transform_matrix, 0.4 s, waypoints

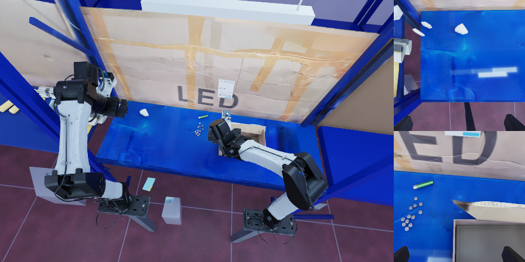R 350 -88 143, 78 2 -62, 3 -100 1, 94. L 277 352 319, 46 0 -89, -3 -100 -1, 95. Camera -176 0 938, 54 4 -84, 11 -99 3
right matrix: 0.624 0.034 0.781 0.350 0.032 -0.999 0.019 -0.088 0.781 0.013 -0.624 0.143; gripper: 0.094
left matrix: 0.885 -0.031 0.465 0.277 -0.032 -0.999 -0.004 0.352 0.464 -0.011 -0.886 0.319; gripper: 0.095

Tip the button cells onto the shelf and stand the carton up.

right matrix: 0.626 0.042 0.779 0.350 0.031 -0.999 0.029 -0.085 0.780 0.006 -0.626 0.143
